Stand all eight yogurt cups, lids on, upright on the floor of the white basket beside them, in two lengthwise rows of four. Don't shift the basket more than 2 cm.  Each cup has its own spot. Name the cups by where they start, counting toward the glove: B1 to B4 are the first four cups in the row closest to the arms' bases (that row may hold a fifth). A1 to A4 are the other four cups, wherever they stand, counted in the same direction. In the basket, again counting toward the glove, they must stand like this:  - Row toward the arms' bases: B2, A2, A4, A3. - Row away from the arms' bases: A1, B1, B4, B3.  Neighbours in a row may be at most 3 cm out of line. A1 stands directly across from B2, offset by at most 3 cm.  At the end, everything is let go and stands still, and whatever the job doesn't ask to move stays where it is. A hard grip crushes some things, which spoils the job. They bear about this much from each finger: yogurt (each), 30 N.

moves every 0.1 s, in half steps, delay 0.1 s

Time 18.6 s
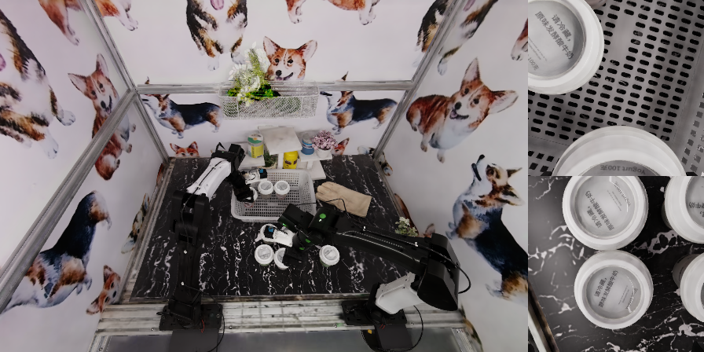C550 R516689320474596507529501596088 L479698386535594502521495402072

L489476546513518502500
L490474522510510499500
L491480508506506500500
L491486502
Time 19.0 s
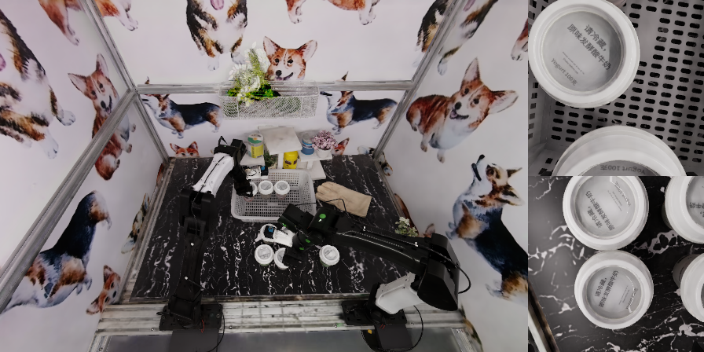C550 R516689320474596507529501596088 L479697392535594505513500401072

L490486503
L491486505
L492486506
L494486508
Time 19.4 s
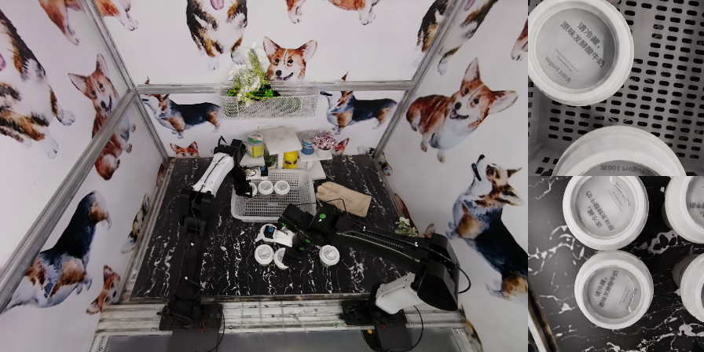C550 R516689320474596507529501596088 L479697392534594504512500401072

L495488507
L498492504
L498496501
hold
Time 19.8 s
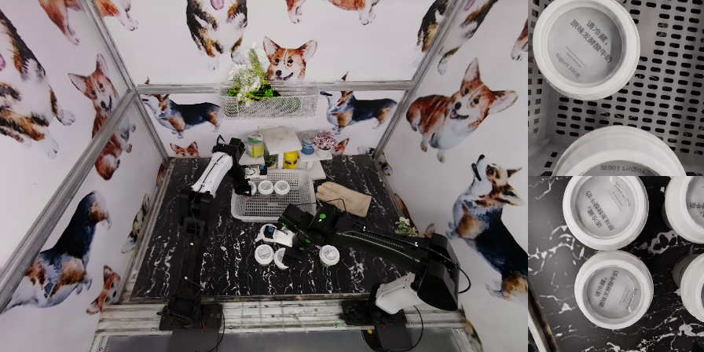C550 R516689320474596507529501596088 L478696393534594505512501401072

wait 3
R485518507503500503500
R470536515504500507500
R462570517504500507500
R459596516
R468594511501500502500 L504512507504500492500
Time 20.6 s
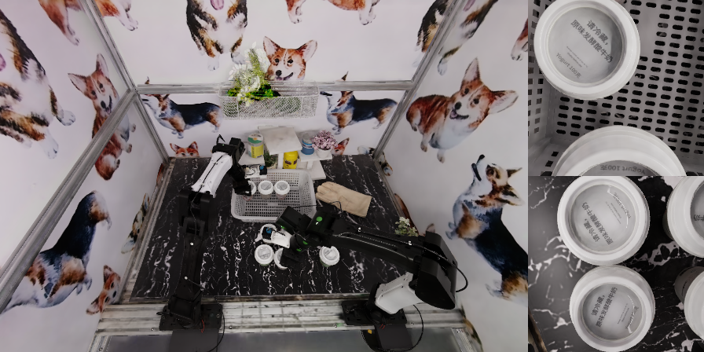C550 R512697321473596508529500596088 L478696393534594506512501401072

R477576509500500500500 L504526515508500485500
R484542509 L502540506505500488500
R491522505500500500500 L503532497504500492500
R497512503 L503502503505502496500
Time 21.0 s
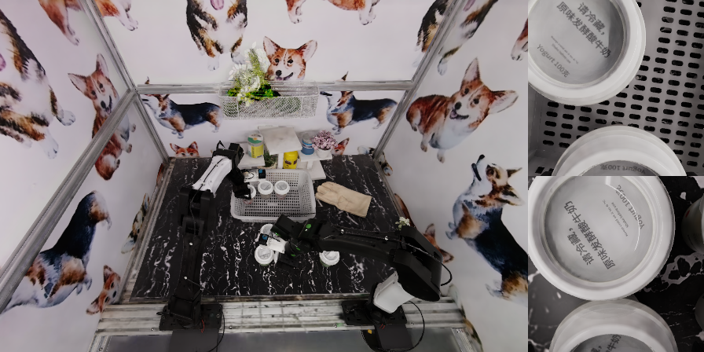C550 R510706321473596508528500596088 L478705392537593503513498401072

R500512500 L500484506503500497500
R500512500497500497495 L498480520
R500512500497500497495 L502484533506500498500
R500512500497500497493 L502500524
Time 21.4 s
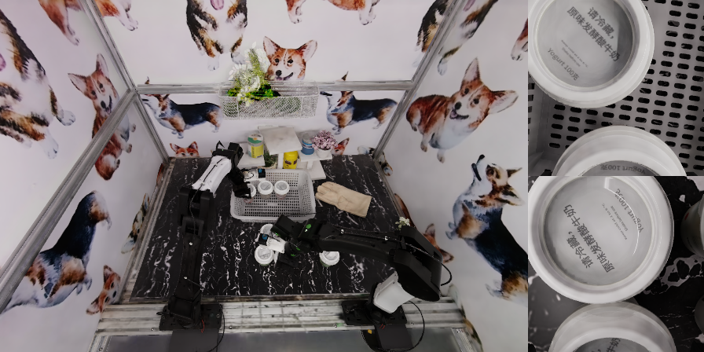C550 R510706321473596508528500596084 L478700396539592508513503401072

R500512500499500498493 L501520504
R498510501499500498493 L502524493493502501500
R498504501500500500493 L502518493494502500500
R500504500500500500493 L503514497
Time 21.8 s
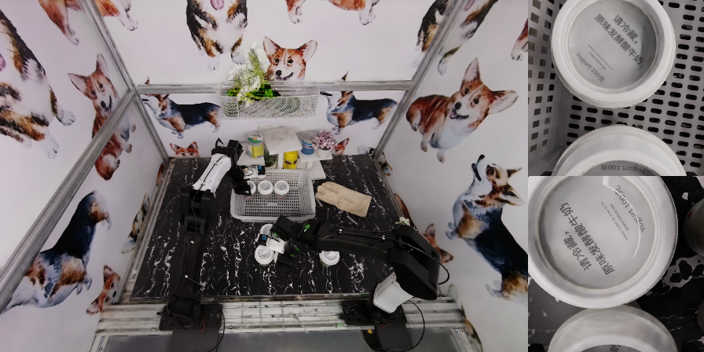C550 R510707321474596507528501596074 L477701397538592507513502401072

R501500502500500500493 L503512497
R520486493496500493495 L503512497
R540470485493498482495 L503508497
R560432478489496475506 L503506497497500500514
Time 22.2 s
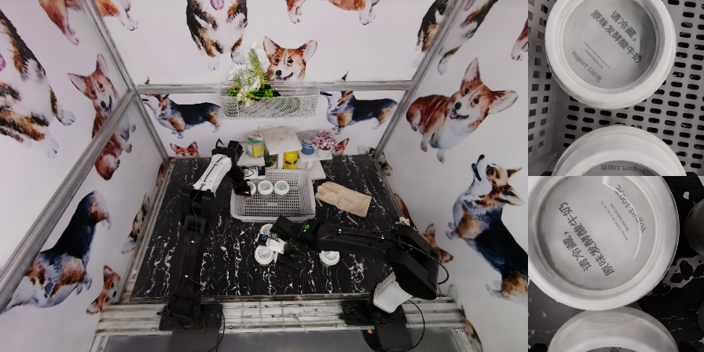C550 R512707321476597506528501596073 L477702397538592506513501401072

R570394477487494472500 L503506497499498498513
R562348502490488479500 L499492496497494500508
R562322521493484482500 L495478491496488498500
R556338576495480494500 L493450485497478497500
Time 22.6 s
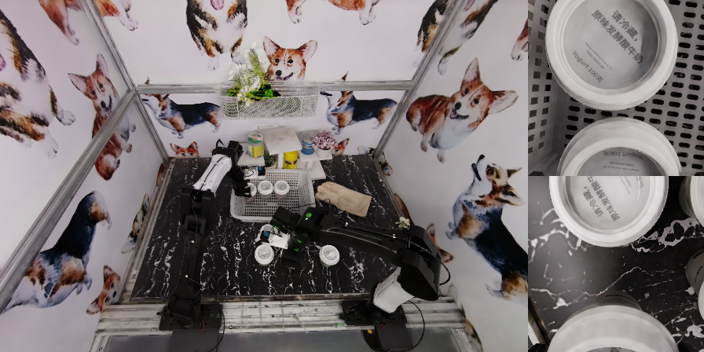C550 R516688323485599502526502597073 L477702397538592506513501401084

R550372612496474501500 L491422484502470496500
R546430647495474504500 L491394452510456494500
R535462659494470508500 L493372427516444491500
R528490663499470517500 L498394383518432490500
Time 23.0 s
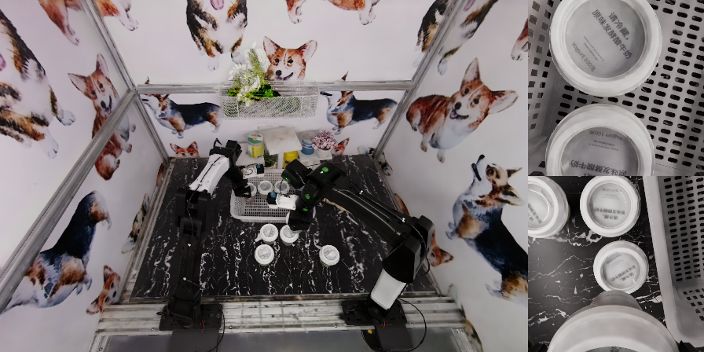C550 R522671350481598505522499598073 L475694388538592509530497405084

R520506669504470523500 L507422371521424490500
R523542648507476523500 L522466353516420491500
R520568635508480525500 L528490353515416493500
R518584595504484517500 L537502367516416491500
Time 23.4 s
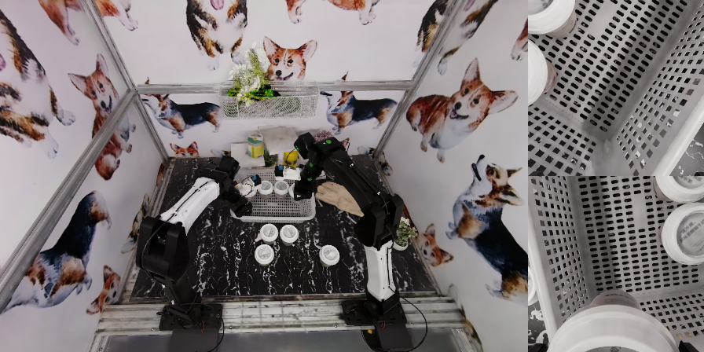C550 R528679378474596507516498599073 L478688358534591523558499419084

R512584576503486516500 L543506377518416490500
R507572554501490510500 L546512406517428489500
R505560540498492507500 L543522427515440490500
R499536524498494507500 L528520458512460492500
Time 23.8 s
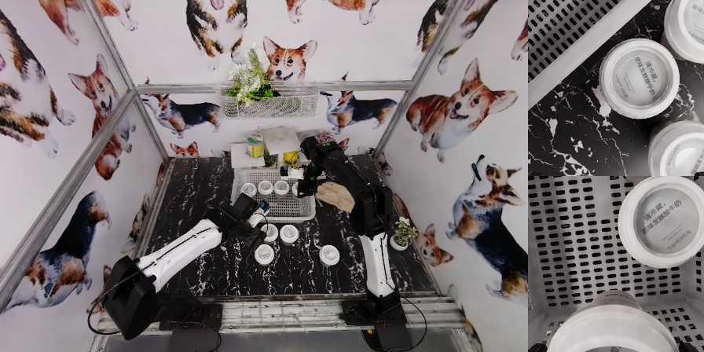C550 R531694388473596505513499599073 L488692334529590533576500435084

R499514514498496507500 L513516476509474495500
R498492510499496508500 L502500499509482495500
R498484507501498510500 L500490506512486495500
R497484503499498508500 L496488511512490495500
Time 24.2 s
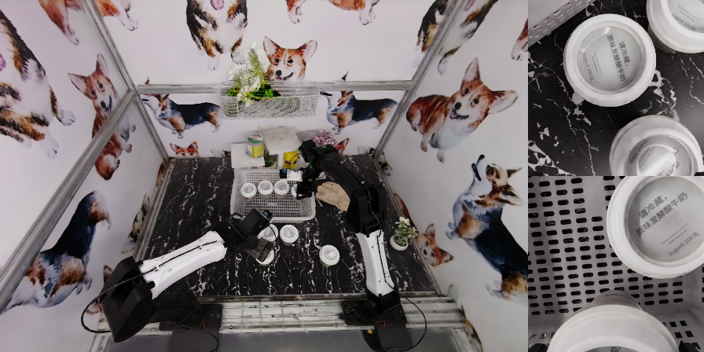C550 R531697391473596505512499599073 L489695331526590534581499441084

R499488498499498508500 L496488508512492498500
R499488498498498507500 L496490508512494498500
R499488498498498507500 L495490507512494498500
R499488498498498507500 L495492507509494498500
